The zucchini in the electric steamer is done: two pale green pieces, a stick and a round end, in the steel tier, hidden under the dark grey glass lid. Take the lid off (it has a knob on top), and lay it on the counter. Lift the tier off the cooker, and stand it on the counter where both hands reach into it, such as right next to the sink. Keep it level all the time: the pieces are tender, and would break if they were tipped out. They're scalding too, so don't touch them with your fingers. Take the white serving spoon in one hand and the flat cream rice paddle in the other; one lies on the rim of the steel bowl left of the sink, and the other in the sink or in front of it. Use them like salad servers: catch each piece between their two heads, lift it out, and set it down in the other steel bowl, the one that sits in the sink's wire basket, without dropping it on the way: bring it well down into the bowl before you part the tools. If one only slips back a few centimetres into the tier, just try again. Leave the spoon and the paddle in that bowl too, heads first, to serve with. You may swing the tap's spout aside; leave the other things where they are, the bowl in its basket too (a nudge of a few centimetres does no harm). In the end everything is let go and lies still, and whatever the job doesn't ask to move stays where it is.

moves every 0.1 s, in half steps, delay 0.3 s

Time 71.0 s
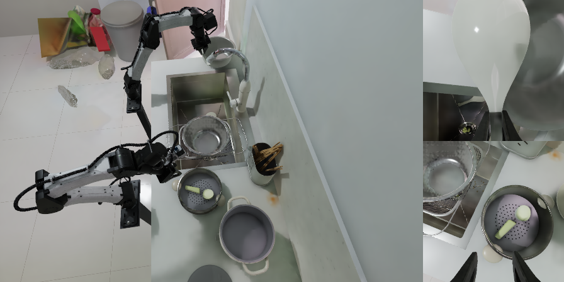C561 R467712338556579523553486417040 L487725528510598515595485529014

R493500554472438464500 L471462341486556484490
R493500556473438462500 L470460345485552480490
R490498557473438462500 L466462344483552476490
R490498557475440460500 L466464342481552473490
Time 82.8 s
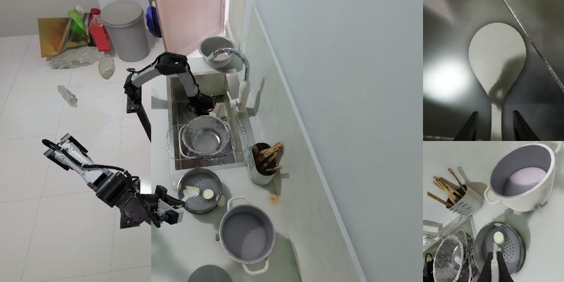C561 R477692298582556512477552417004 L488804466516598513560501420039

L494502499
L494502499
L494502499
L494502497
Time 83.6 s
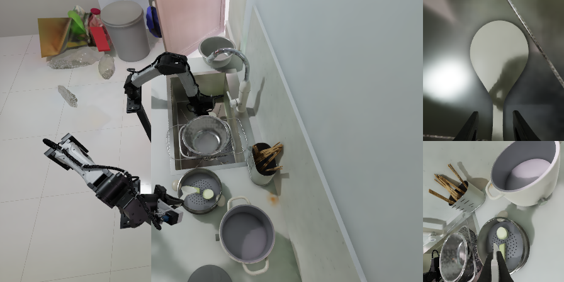C561 R476693299581557516477555420004 L488805466515598513560501420039

L501506496
L501512494
L501514494
L503516492
L509514491
L513510492
L515510492
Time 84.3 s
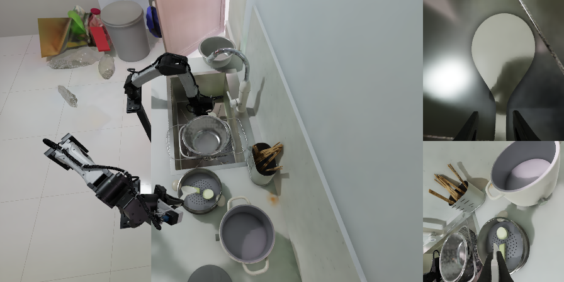C561 R476693299581557516477555420004 L486806466514598513560503420039

L517510490
L519510490
L522510489
L524510489499500494500
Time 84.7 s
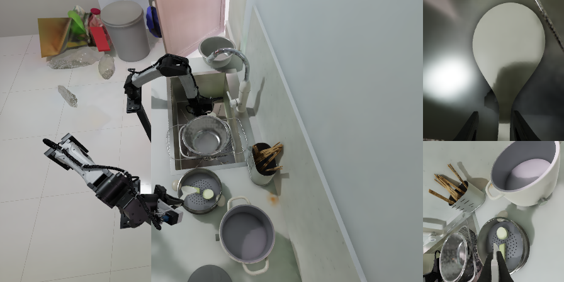C561 R476693299581557516477555420004 L485809466513598513560503420039

L524512489499500494500
L500500500500500500500
L500500500
hold
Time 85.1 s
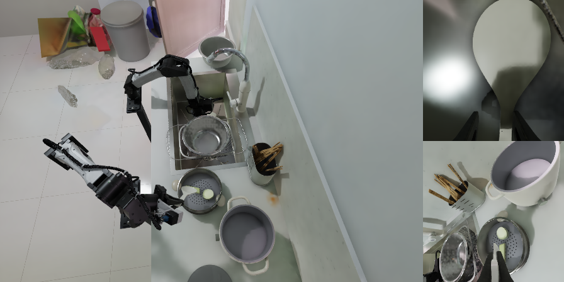C561 R476693299581557516477555420004 L485810466513598513560503420039

hold
L507498493498502498500
L513498490499502496500
L518496488497504494500
L516496488497504494500
L518500486499504496500
L522502483499504496500
L522508483499502496500
L520514485499504496500
L514514486
L512516487
L500500500500500500500
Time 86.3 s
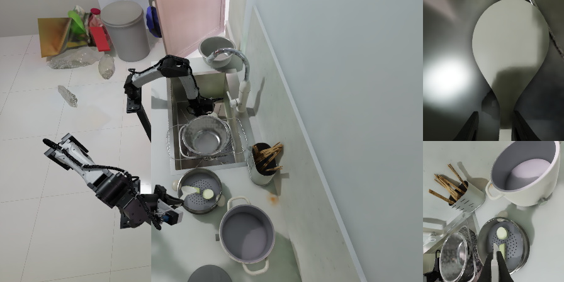C561 R476693299581557516477555420004 L487810466514598513560502420039

hold
L500498500
L500496498
L498496498
L498492498
L498492500
L498490500
L500486498
L500486498
L500484498
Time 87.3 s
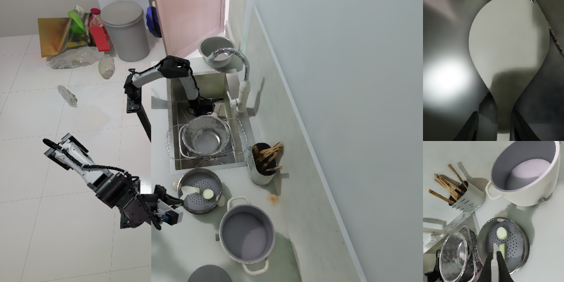C561 R476693299581557516477555420004 L487811466514598513560502420039

L500482498
L500482498
L503472496498504498500
L505462493498506498500
L512460487498506498515
L522460483499506496515
L526468483497506496508
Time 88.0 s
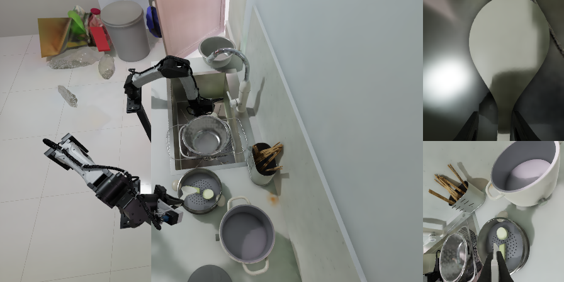C561 R476693299581557516477555420004 L486811466514598513560502420039

L528474484497504494500
L529474482497506494500
L528480484497506494500
L528486484497504494500
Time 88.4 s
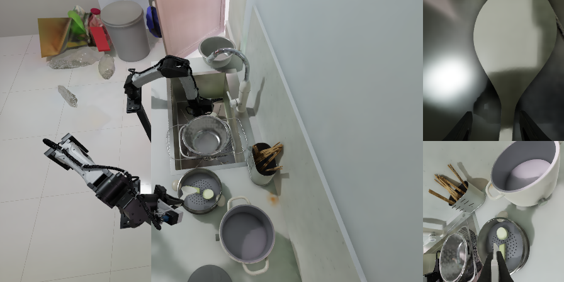C561 R476693299581557516477555420004 L485811466513598513560503420053

L529488482497506494500
L529494482497506494500
L528498484497506494500
L524498483497504496500
L522500483497504496500
L520498485497504496500
L520498485497506496500
L518498484497506496500
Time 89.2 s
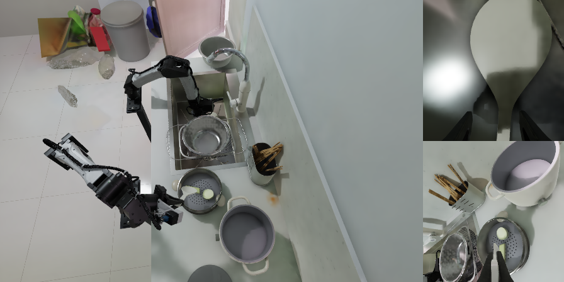C561 R476693299581557516477555420004 L486811466514598513560502420053

L518498484497504496500
L516498486
L511498489
L505498495
hold
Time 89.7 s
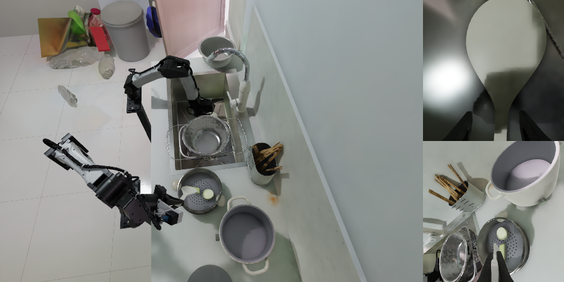C561 R476693299581557516477555420004 L487811465515598513560502420053

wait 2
L500504502502502500491
L500510502502502500491
L500512500502500500494
L502516500
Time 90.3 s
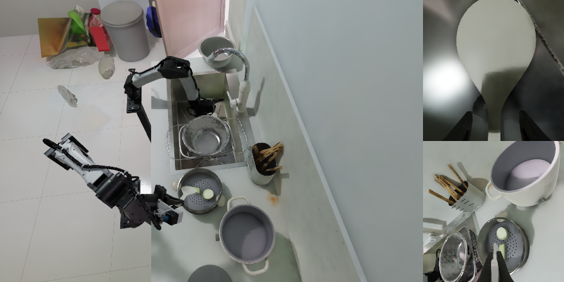C561 R476693299581557516477555420004 L488811464515598512559501419052

L500522500
L496524501
L500500500500500500500
hold
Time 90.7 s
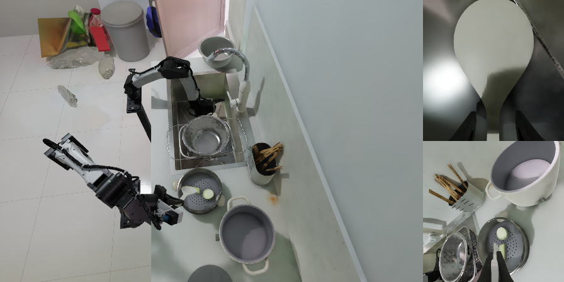C561 R476693299581557516477555420004 L489811464516598512558501419045

L500498500
L498498500
L498496502
L498494502
L496492501
L496492501
L496492501500500500460
L498492502500500500460
L498492502500500500477
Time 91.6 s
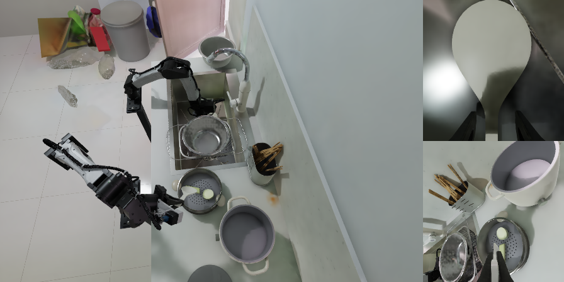C561 R476693299581557516477555420004 L489811464516598512558500419044

L496492501500500500484
L498492502500500500484
L498492502500500500484
L500492500
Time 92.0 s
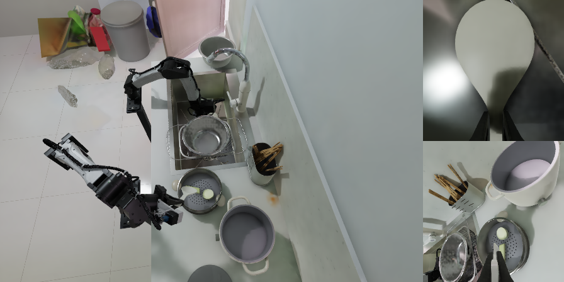C561 R476693299581557516477555420004 L489811464516598512558501419017

L500492500
L502492500
L504492501
L506492501
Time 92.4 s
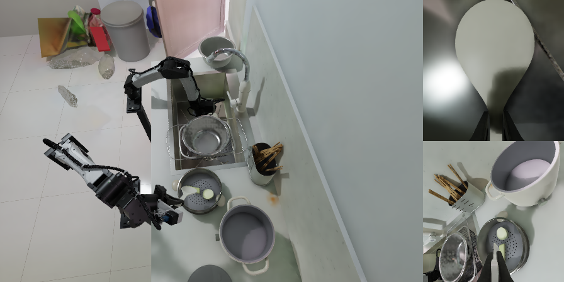C561 R476693299581557516477555420004 L489811464516598512558501418017

L506494501
L506494501
L506494501
L506494501
L504496501
hold
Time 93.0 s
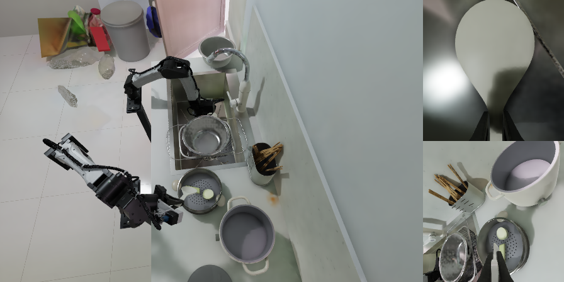C561 R476693299581557516477555420004 L488811464516598512558501418017

hold
hold
L500482500
L500462500
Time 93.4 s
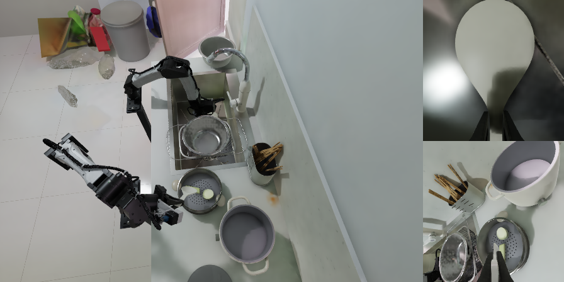C561 R476693299581557516477555420004 L489810464516598512558500418017

L502426502
L499402504
L499386520498496498490
L495382536498492498490
L487386553496488499490
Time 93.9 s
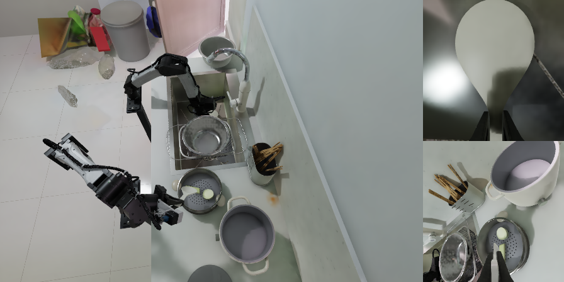C561 R476693299581557516477555420004 L490803464517598511558499418017

L480390562496486501490
L470392559496482503490
L465392554493482505490
L456394547491476507490
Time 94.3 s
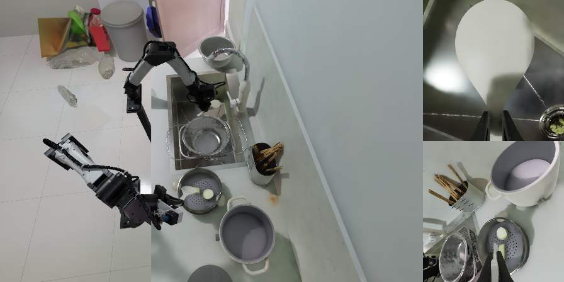C561 R476693299581557516477555420004 L493781469523597511562494422017

L448394544489468509490
L447404535486458512490
L452410528486452512490
L463424521486448514490
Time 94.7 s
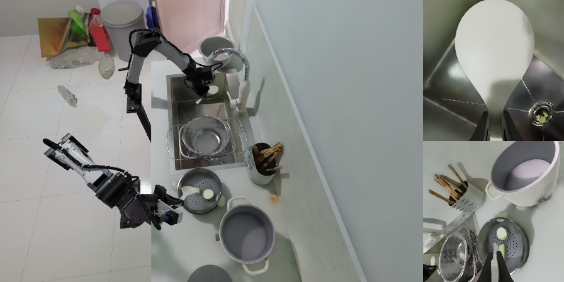C561 R476693299581557516477555420004 L490761478524596511570490429017

L465436520486446514490
L467452518488444517490
L469460518490444517490
L475468521494444515490
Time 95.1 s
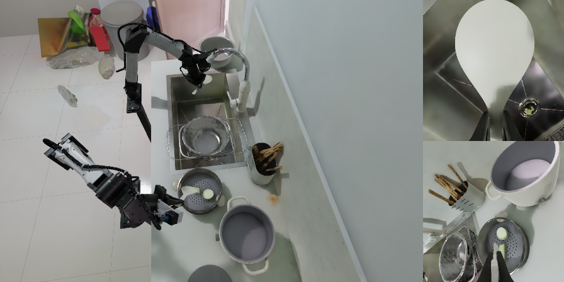C561 R476693299581557516477555420004 L484746483518598510584490446017

L480474526496442516490
L482484532498442516490
L483494538498440518490
L484510548501440520490
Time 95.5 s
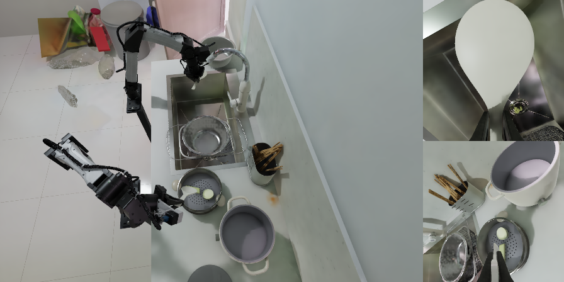C561 R476693299581557516477555420004 L480739486510599509595493470017

L483524556503440523490
L481534568507442521490
L480534578512442520490
L478532592514444518490
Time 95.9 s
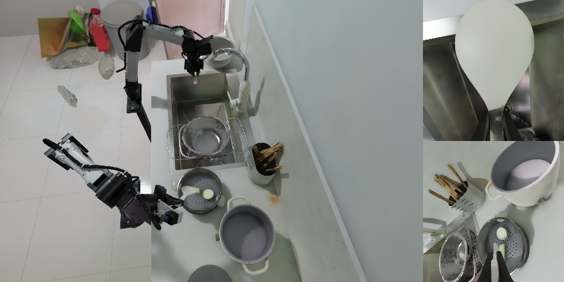C561 R476693299581557516477555420004 L479733490507599509600494494017

L479532600516446516490
L481532582514460514490
L480546576514464514490
L483556570514470514490
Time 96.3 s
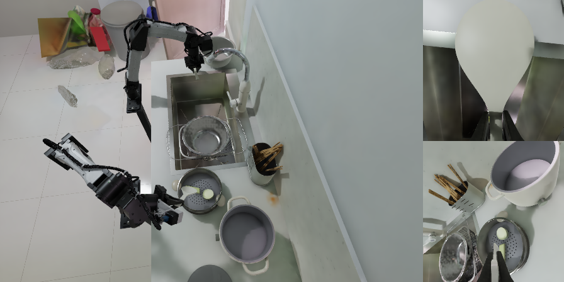C561 R476693299581557516477555420004 L477735501499599511597498524017

L490558563513474512490
L497566552511482510490
L505568539509490507490
L507572527509494507490
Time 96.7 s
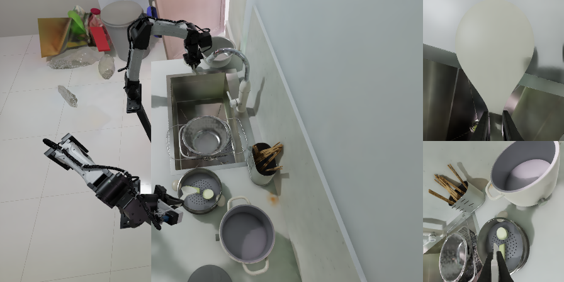C561 R476693299581557516477555420004 L474737510495599514591499541017

L501568520507496511490
L498566518507496511490
L498562518507496511490
L496562518507496511490
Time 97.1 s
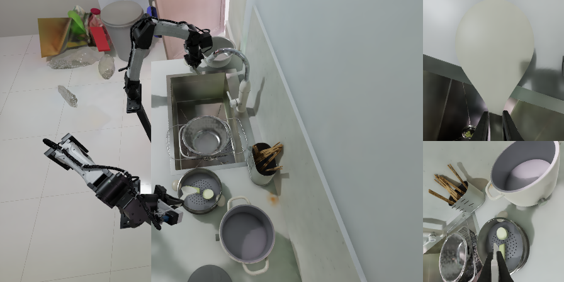C561 R476693299581557516477555420004 L475741514495599515589498545017

L494564515507496511490
L494564515506496513490
L494564515504496513490
L494560515505498511490
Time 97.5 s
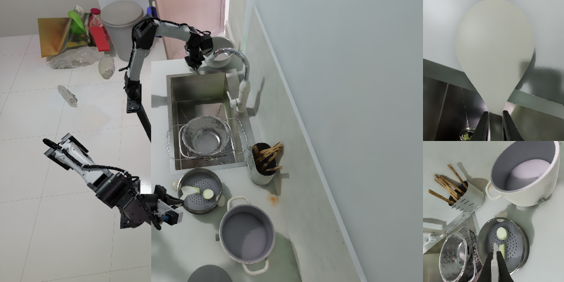C561 R476693299581557516477555420004 L476744515495599516589497546017

L494554515505498511490
L492548513505498511490
L490544513505498511490
L490544513504498513490
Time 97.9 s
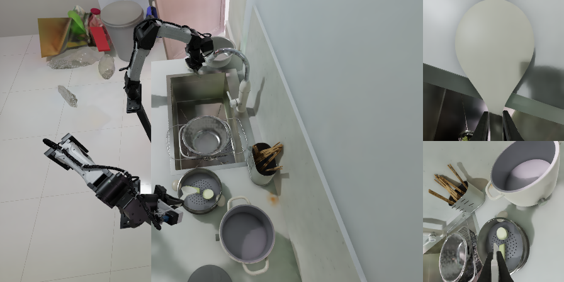C561 R476693299581557516477555420004 L476748515494599516589498546017

L488544513504498513490
L488544513504498513490
L490538511505498511490
L493524509503498506490
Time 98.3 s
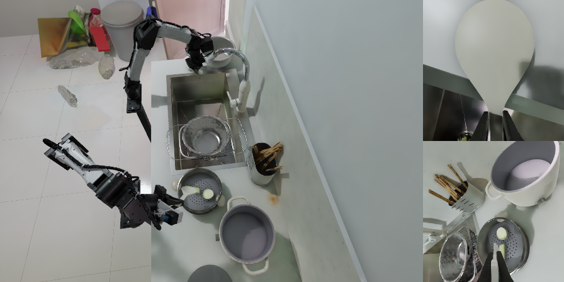C561 R476693299581557516477555420004 L477748515495599516589497546017

L495510505
L497502504
hold
hold
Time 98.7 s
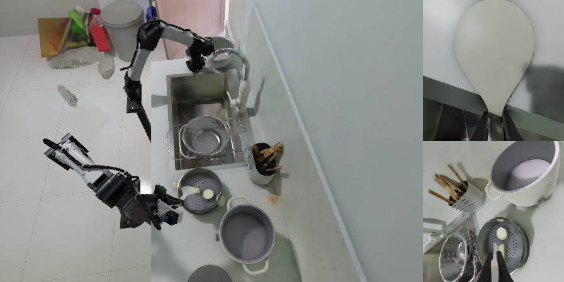C561 R476693299581557516477555420004 L476753516490598517589501546017

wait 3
L500500498500500500515
L500500498500500500515
L500500498500500500512
hold
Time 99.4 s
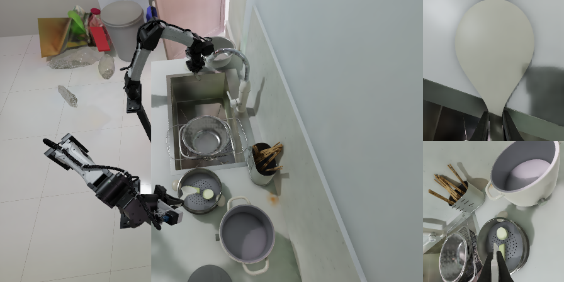C561 R476693299581557516477555420004 L475753517490598518588501547017

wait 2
L503472494
L506444489
L508426485497516508514
L512408483496532516514
L511416479495552522508
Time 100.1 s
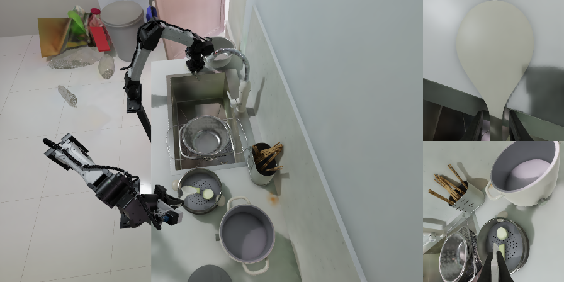C561 R476693299581557516477555420004 L475753516489598518588501547030

L497440473496568532500
L483466474499578538500
L483476480505582539500
L490476487512584534500
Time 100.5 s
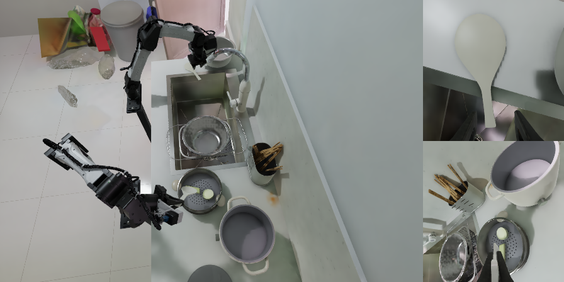C561 R476693299581557516477555420004 L479742516490598520593502537043

L497474494516584528500
L499474496523584525500
L504470499528584520500
L518456502533582510500
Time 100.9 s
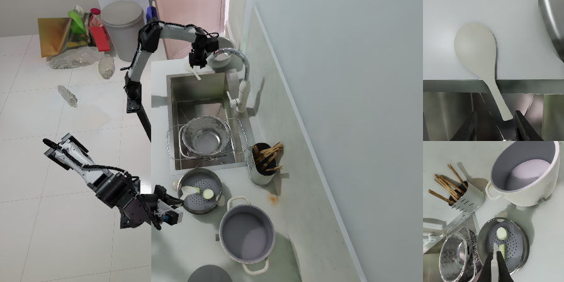C561 R476693299581557516477555420004 L478740514483595527599517502043

L529444506538580503500
L533442508542578502500
L533446508544576502500
L531450506548574504500
